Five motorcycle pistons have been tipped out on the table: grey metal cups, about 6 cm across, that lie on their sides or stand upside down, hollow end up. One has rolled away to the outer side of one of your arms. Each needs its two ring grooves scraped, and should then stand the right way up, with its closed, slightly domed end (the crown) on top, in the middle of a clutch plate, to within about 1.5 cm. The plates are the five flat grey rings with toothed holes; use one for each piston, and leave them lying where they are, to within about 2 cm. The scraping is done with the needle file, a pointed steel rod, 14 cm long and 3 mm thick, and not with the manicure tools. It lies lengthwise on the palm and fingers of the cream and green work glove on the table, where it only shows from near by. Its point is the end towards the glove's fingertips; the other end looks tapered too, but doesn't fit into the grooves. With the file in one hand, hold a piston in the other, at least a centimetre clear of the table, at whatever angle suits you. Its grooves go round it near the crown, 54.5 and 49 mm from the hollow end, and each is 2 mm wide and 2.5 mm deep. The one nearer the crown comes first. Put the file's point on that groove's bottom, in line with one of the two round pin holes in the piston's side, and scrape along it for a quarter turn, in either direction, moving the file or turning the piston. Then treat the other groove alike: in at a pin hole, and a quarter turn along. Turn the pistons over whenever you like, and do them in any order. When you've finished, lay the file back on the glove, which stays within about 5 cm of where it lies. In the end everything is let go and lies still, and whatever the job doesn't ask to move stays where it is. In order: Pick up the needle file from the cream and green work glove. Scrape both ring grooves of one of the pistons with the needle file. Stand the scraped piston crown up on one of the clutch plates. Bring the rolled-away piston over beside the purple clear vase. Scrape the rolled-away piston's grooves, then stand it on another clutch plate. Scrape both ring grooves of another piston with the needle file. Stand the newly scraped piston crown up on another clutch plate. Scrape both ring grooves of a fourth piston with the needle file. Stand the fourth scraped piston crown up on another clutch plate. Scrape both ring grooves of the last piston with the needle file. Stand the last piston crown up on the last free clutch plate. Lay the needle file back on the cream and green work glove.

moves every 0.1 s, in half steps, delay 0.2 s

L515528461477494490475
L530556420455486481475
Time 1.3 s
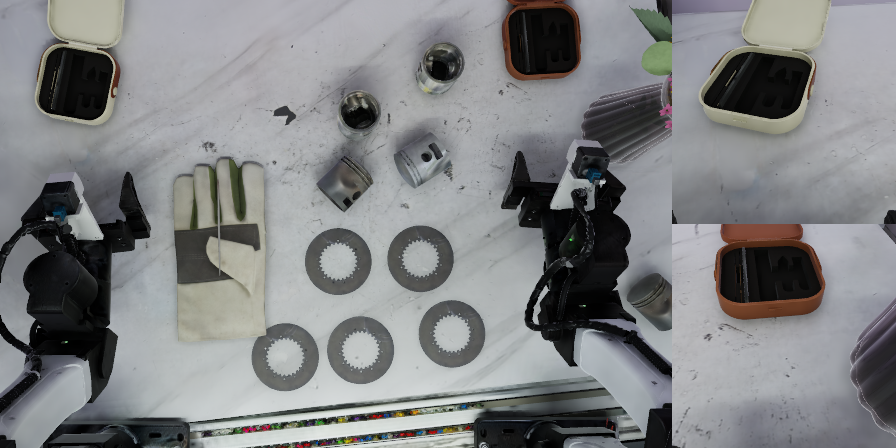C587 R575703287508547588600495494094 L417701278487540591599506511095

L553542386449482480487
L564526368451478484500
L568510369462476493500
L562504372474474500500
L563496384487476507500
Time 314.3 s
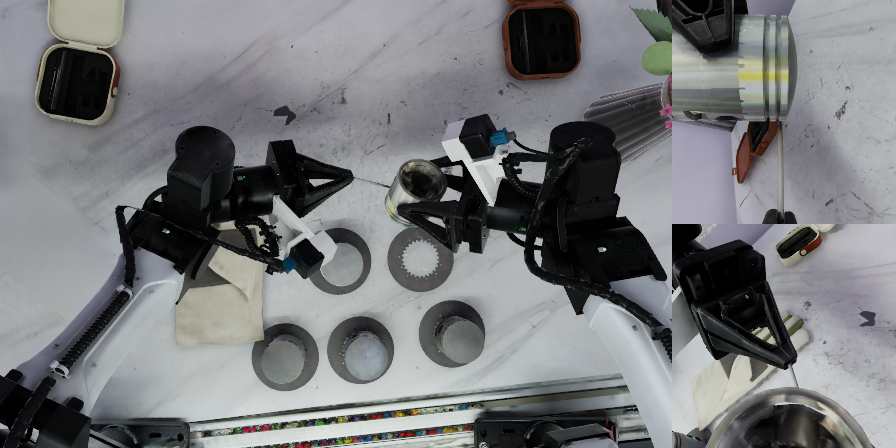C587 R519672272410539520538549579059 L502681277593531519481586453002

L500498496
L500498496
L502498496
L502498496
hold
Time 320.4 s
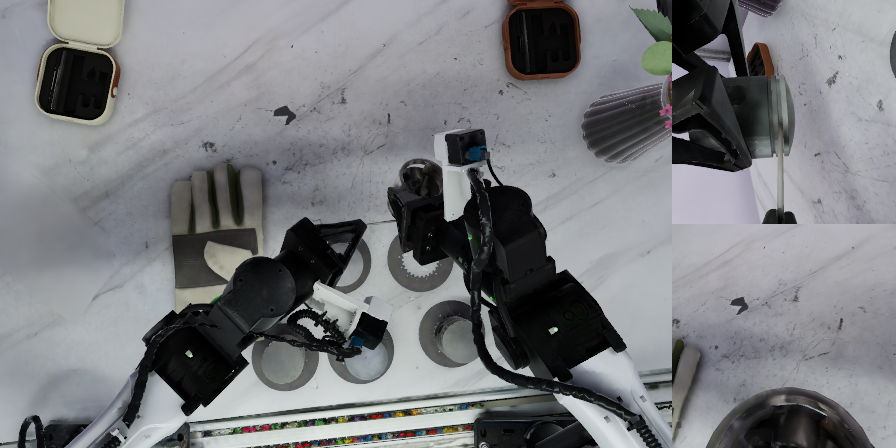C587 R522676273461570559592529526059 L506674260569547555478586455002

R502476506502518496490 L475500516499474508499
R498478506502514498490 L477502516497478508499
R498478506504508500490 L479502518498482506499
R495478508506506500490 L479500518498484506499
R498478506506504500490 L478498520498484504499
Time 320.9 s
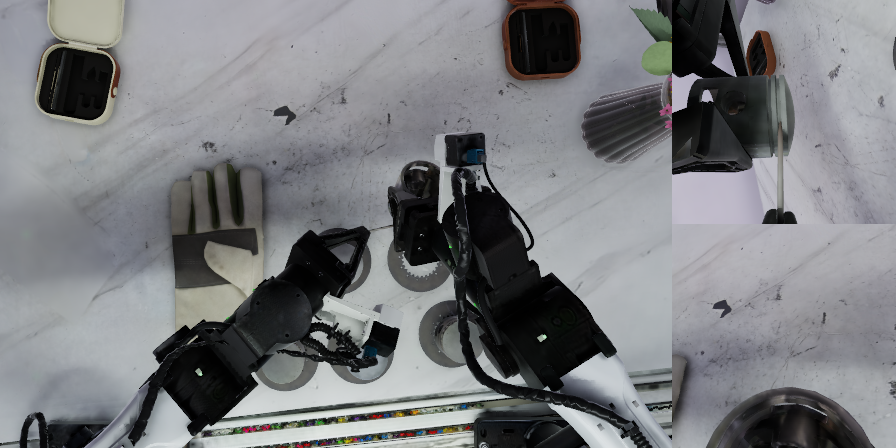C587 R522676273469573561595526518059 L506674259565547560479587455002

R498480504504504500490 L478496522498484504499
R498482504 L476496524498484504499
R498484502 L476494524500484504499
R498484502 L476494524500484504499
R498484502 L476494524500484504499
R498484502 L478494524500484504499
R498484502 L478494524500484504499
R498484502 L478494524500484504499
R496484502 L480494521500486502499
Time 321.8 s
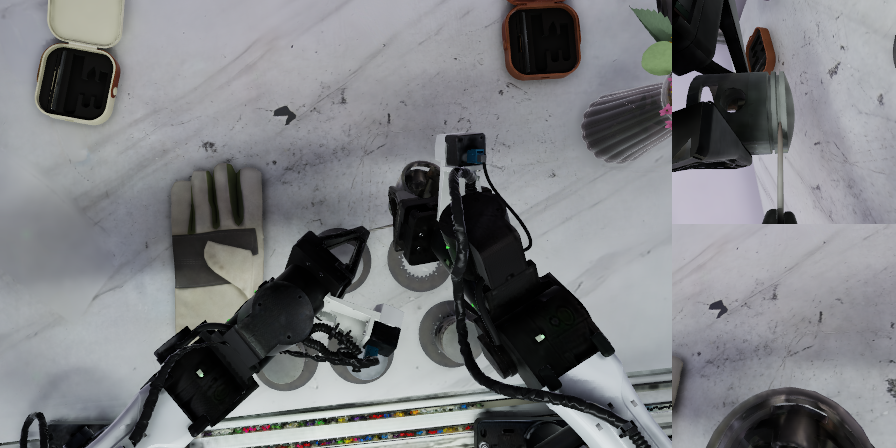C587 R522676273470573561595526516059 L506674259563548561479587455002

R496484502 L487494515500490500499
R494486500 L491494509
R496488500 L493496508
R496492498 L496498504
R498494498
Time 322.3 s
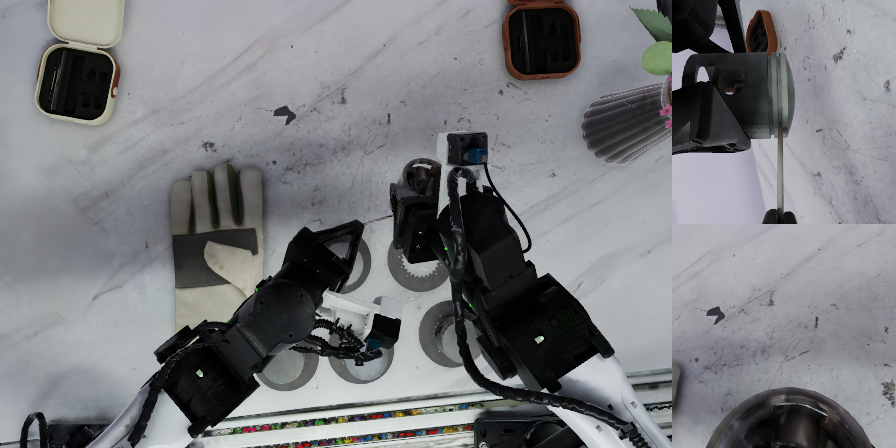C587 R522675274471572563596525515059 L504673261559549565480586453002

R500496498 L504498496
L504498496
L504498498
L504500498
L504500498
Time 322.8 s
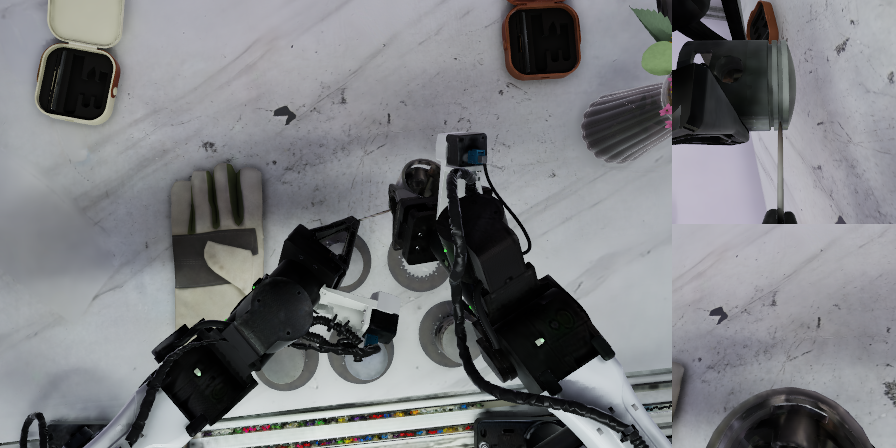C587 R522674273471572563596525516059 L503673262558548566481586453002

L504500498
L504500498
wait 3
L496500498
L490498497
L486498497
L480498494
R500506502 L480500494502500500499
R502508500 L482502495
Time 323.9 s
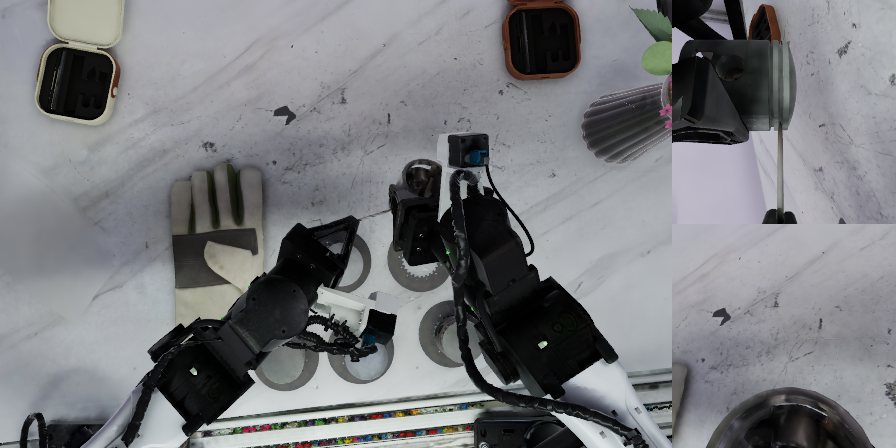C587 R522673273469571563595526516059 L503672262560548564482586453002

R506510500496502494490 L486504497
R506510502496502494490 L488506497
R506510502496502494490 L490506497
R506510500496502496490 L490506499
R504508500 L488506499
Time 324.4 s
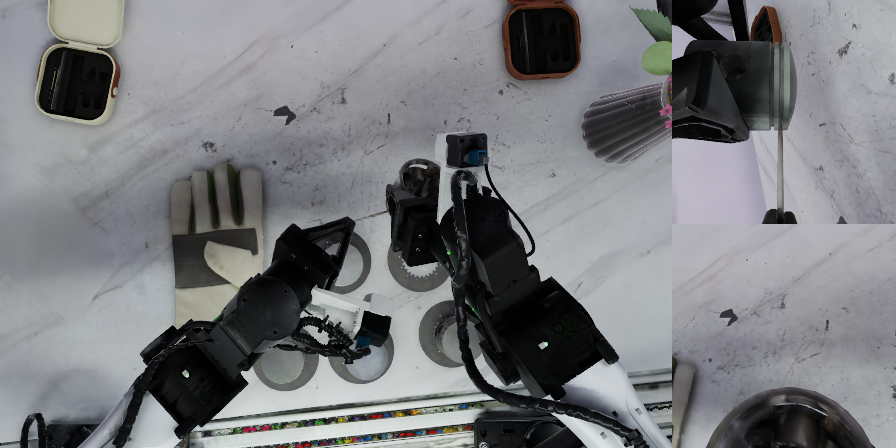C587 R521673273468571563595527517059 L502672262560548564482586453002

R504506500 L490504499
L492506499
R502494504 L496508502
R502492506 L496508502
R502494506 L498506502
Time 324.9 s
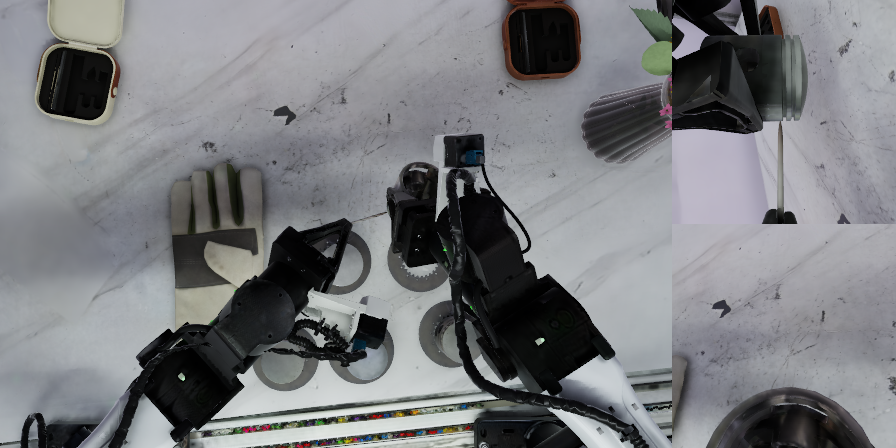C587 R522675273469573561595526517059 L501672261560547565482587454002

R500496502 L498506502
L500506502
L500504500
L500504500
L500504500
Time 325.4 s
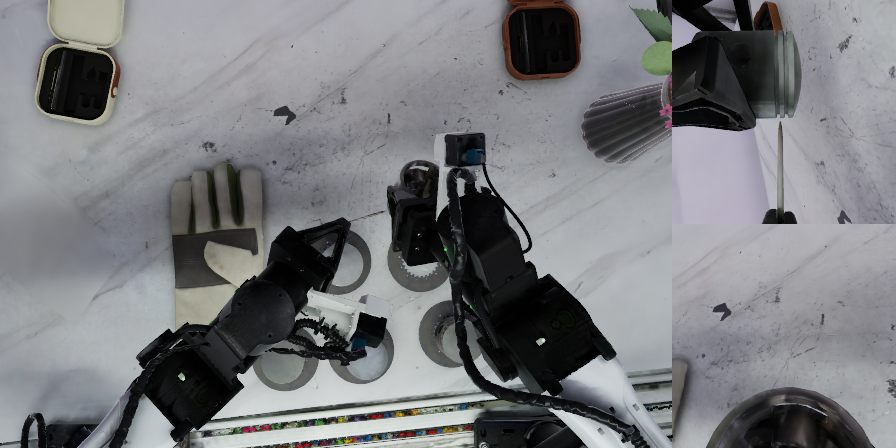C587 R522674273470573562595526516059 L500672261560547565482587454002

L500504500
L500504500
L500504500
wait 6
R486492499505482508490 L502500496498514494499
R472486498509464517490 L504494494497528488499
R467486489512446525490 L504496504497540482499
R469488482514436531490 L507492509498548478499
R474488474514428533490 L513498515498552476499
R472482470515424535490 L517504515498554476499
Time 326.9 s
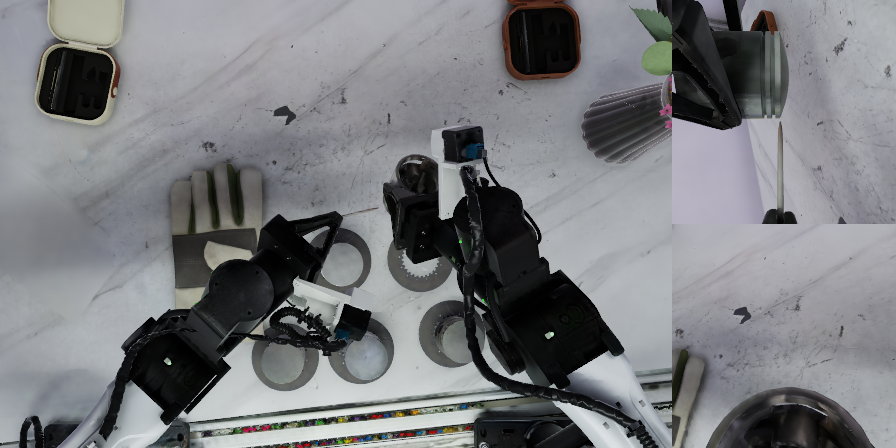C587 R520673274455567559589532532059 L497673265568545558482587453002

R472482468517422537490 L523502518498554474499
R473488464515422537490 L526490524500554472499
R477498464511426535490 L534476529502550470499
R481508464508430533490 L534474529504546472499
R482506469504442528490 L534478523504540476499
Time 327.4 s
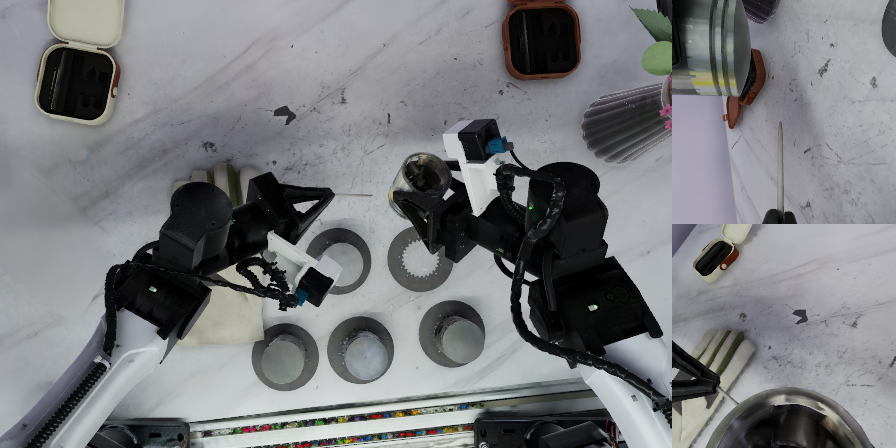C587 R521671274426551543565542563059 L497681273584540536481584450002

R484500473502450526490 L531482518504532480499
R485490481502462522490 L527482508503524484499
R491488485499472518490 L526480502503518488499
R492494479495480514490 L520478496503512492499
R492498475491484511490 L517476493504510494499
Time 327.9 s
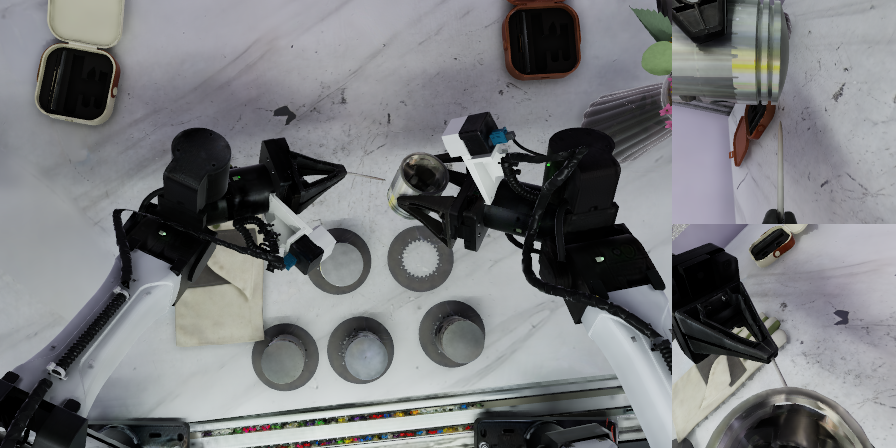C587 R520673274414542527546544577059 L501683278592533523482586452002

R492500473489488509490 L513478491502508496499
R494502475489488509490 L513480493502506496499
R494502475489488509490 L511480493502506496499
R494502475489488509490 L511480493502506496499
R494502479489490507490 L510480495502506496499
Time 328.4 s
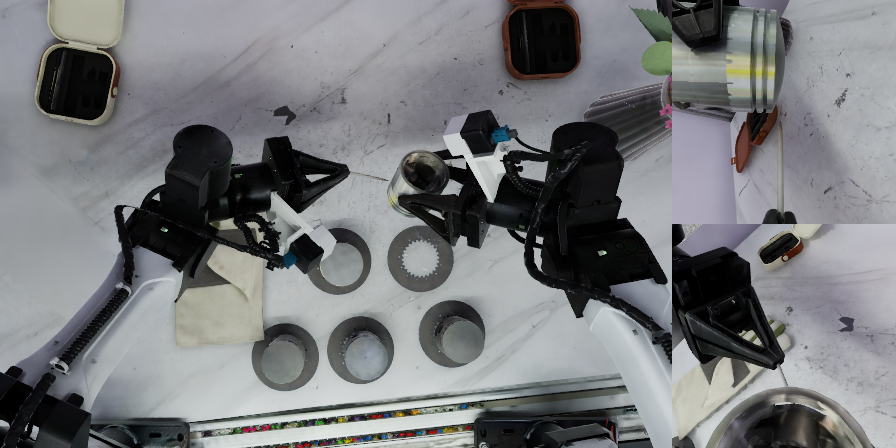C587 R520672274412541525543544579059 L501682278592532522482586452002

R495502484492494505490 L510480495502506496499
R497500490494496504490 L508480497502506496499
R498498496 L506484496
L504490496
L502496496
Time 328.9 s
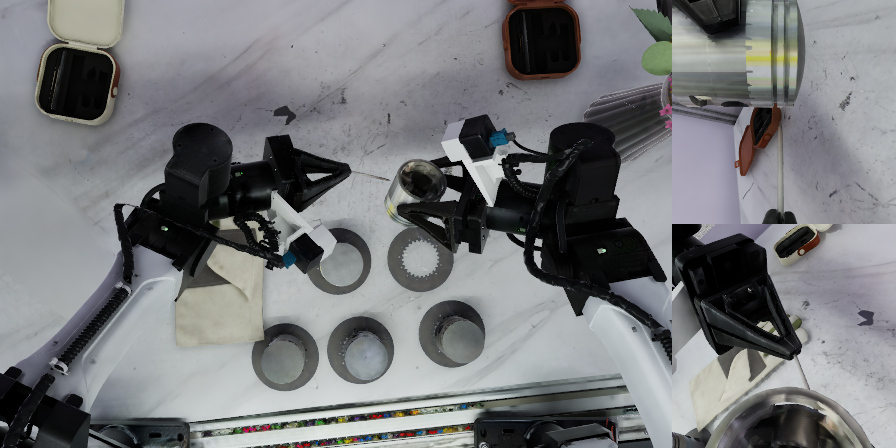C587 R519673271410539520538549578059 L502680279593530521482587453002

L502496496
hold
hold
hold
hold
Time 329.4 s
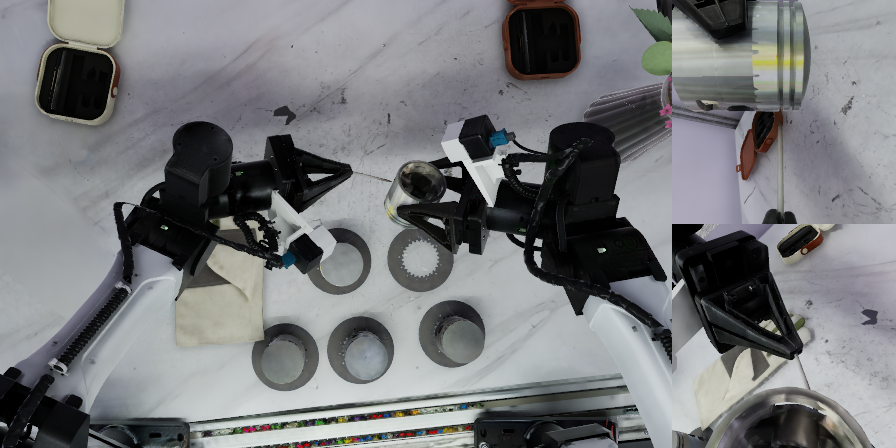C587 R519672271410539519538549578059 L502680278593530520482586453002

hold
hold
L500496502
hold
hold
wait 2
